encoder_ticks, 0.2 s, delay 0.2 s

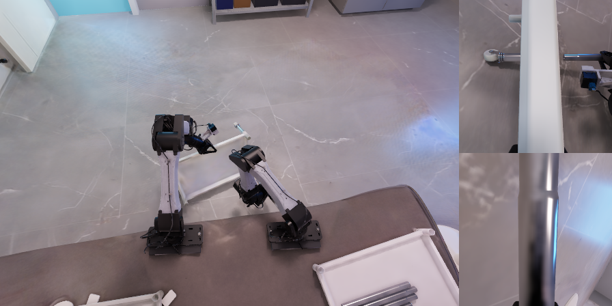R joints 33 171 61 15 51 -5, 273 -200 104, 38 -68 -63, 46 -46 76, 19. L joints -2 146 90 -28 46 55, 441 83 303, 4 -72 -69, -87 -37 32, 24. Camera -200 37 1266, 54 -3 -84, -5 -100 0
2421,3992,2747,2219,2624,1992,19,2025,3708,3075,1725,2572,2673,24

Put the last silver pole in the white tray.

2424,3964,2743,2220,2623,1987,5,2026,3714,3065,1760,2562,2662,0
